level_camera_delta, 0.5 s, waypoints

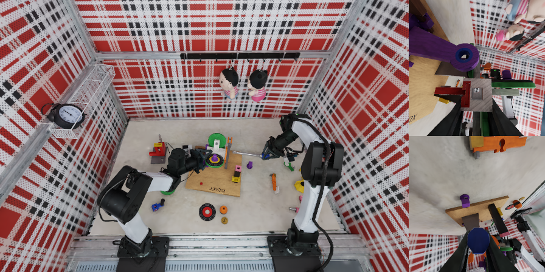R 295 750 496, -53 84 -14, -17 -26 -95, 26. L 21 715 481, 81 19 56, 5 -97 25, 40. Camera 880, 0 77 64, 100 0 0

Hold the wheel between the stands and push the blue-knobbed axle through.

R500500500500500500474 L503504504500501500460
